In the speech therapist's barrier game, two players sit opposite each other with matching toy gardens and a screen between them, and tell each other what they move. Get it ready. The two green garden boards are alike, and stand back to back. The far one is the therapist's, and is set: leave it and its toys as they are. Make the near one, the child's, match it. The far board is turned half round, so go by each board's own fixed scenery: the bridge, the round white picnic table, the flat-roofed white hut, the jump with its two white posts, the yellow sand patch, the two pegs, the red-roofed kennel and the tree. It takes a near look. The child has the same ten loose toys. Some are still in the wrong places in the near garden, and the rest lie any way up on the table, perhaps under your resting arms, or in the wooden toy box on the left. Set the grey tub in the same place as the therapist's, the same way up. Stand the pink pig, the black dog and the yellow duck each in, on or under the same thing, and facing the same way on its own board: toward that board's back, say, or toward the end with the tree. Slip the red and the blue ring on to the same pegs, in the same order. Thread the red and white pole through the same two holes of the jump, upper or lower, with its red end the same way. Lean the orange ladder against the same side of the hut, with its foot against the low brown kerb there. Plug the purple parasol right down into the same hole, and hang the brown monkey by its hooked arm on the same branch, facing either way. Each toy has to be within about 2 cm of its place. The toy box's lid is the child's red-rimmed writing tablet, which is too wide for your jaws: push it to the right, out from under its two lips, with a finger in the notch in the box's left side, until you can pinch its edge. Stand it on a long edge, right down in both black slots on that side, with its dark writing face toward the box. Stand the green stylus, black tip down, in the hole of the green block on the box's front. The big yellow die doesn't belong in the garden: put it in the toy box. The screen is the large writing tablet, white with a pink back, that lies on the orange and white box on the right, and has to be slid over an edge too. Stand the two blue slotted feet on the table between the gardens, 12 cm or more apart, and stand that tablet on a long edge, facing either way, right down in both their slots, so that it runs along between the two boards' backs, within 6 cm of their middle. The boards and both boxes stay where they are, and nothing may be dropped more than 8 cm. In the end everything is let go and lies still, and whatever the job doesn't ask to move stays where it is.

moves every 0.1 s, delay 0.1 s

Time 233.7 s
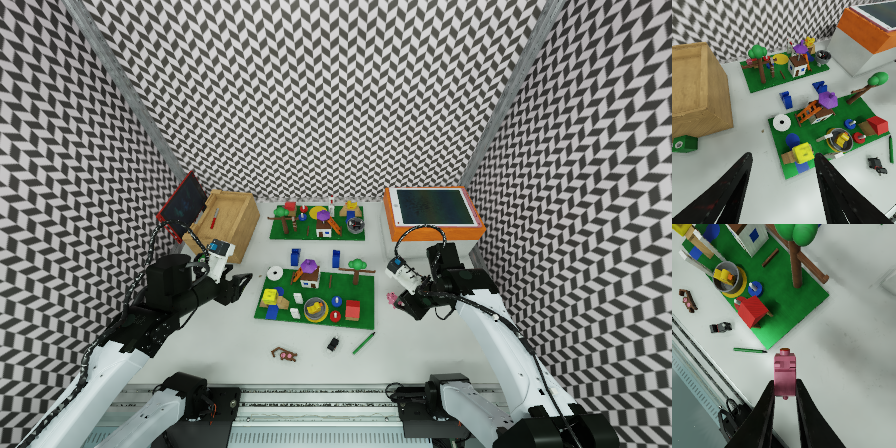C549 R536663316459589520570516570019 L430643332537559572590495457062

R520532476499475483490
R518529477498473485490
R516529478497472486490
R511526482498470488490
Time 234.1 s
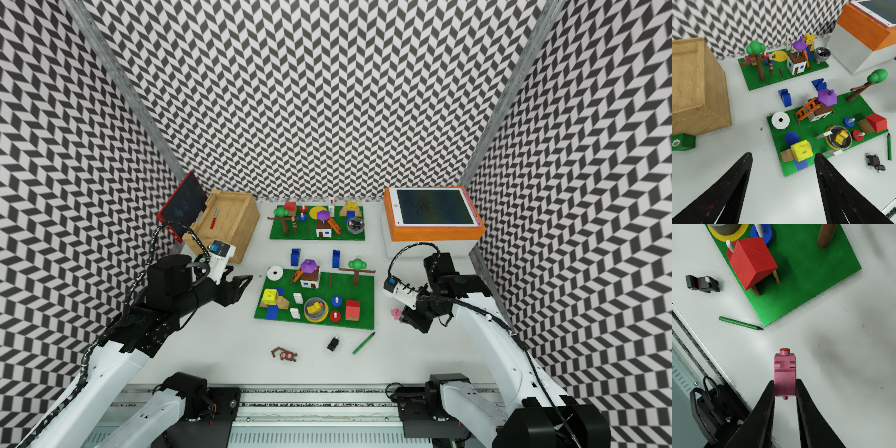C549 R540672310468594510554510583019 L430644331537560571590495457062

R507525483498470490490
R497521494501469494490
R489519504504469497490
R479513518508475501490
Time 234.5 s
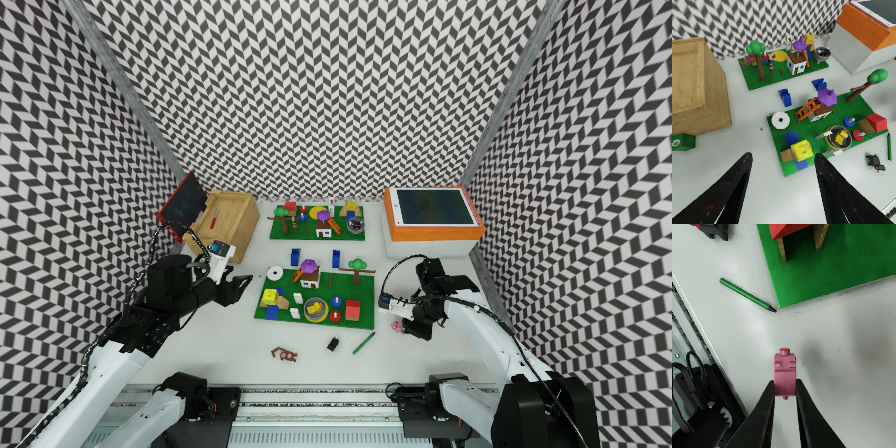C549 R541678305473596499534510594019 L430644331537560571590495457062

R473507526510482503490
R470502530511488505490
R473498530511492506490
R475497528509496508490
